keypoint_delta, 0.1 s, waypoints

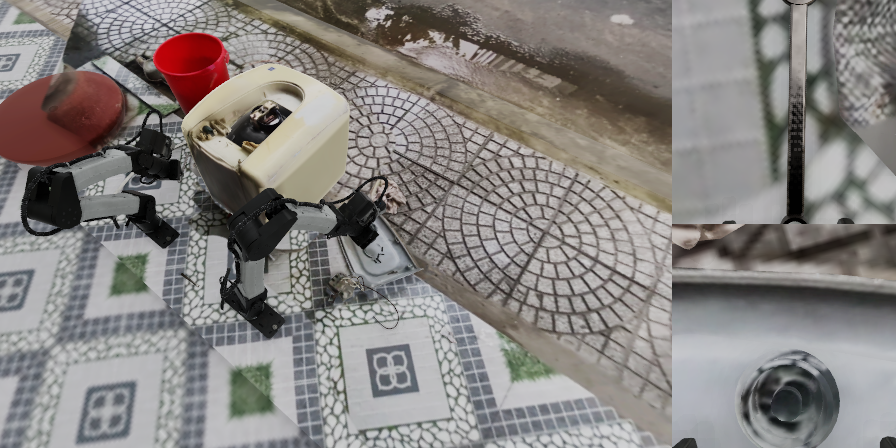R 96 957 521, 43 84 33, 60 1 -80, 77. L -572 948 744, 0 89 45, 100 0 0, 43. Camera 983, 0 87 49, 100 0 0

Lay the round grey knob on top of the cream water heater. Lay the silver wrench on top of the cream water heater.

R512510509515489505510489512 L503520515499493512508493515
